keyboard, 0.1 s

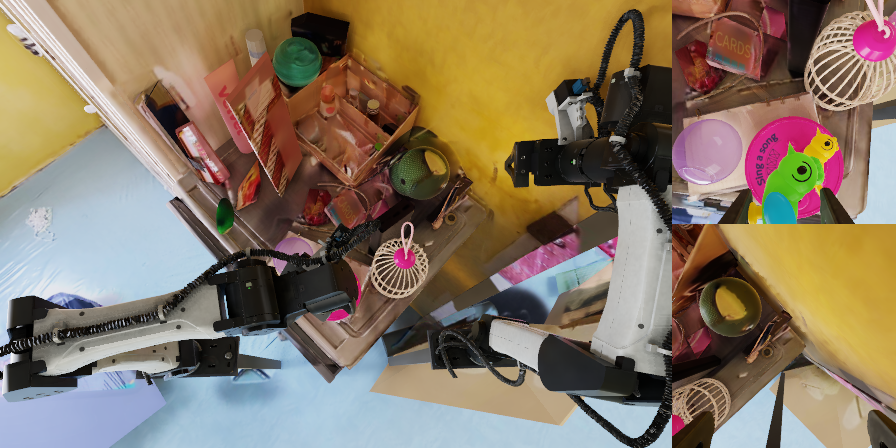R 336 535 318, -4 87 49, 100 1 7, 94. L -14 657 157, 32 85 42, 80 0 -60, 40. Camera 849, 0 93 36, 100 0 0

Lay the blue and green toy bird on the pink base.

L> d3 f2 s2 x6
